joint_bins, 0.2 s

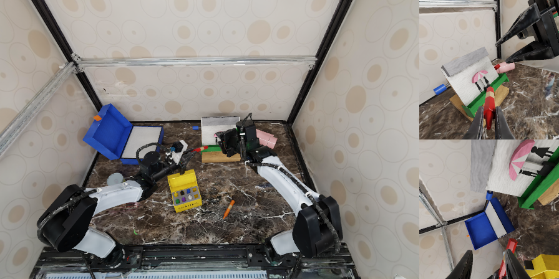R joints 22 82 66 -14 -13 89, 396 -105 272, 70 53 -48, -45 -19 -87, 38. L joints -34 88 40 44 16 8, 348 11 241, 64 -77 -7, -77 -63 -12, 13. Camera -127 -55 897, 64 -1 -77, -1 -100 0

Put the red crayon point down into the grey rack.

130 127 125 133 123 130 103 129 134 128 143 129 126 0
